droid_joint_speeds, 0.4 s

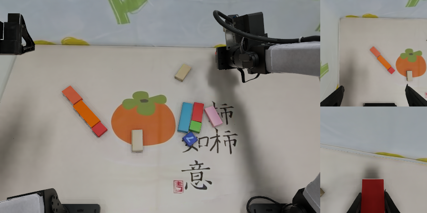R joints 15 111 63 -3 5 5, 467 -168 50, 64 9 -77, 14 -99 1, 31. L joints 12 78 98 -85 8 12, 275 319 310, 43 -3 -90, -2 -100 2, 92. Camera -3 45 619, 45 -1 -89, 0 -100 2

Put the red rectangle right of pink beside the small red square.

[0.12, -0.11, 0.02, -0.20, -0.57, -0.71, 1.00, 0.00, 0.00, 0.00, 0.00, 0.00, 0.00, 0.00]
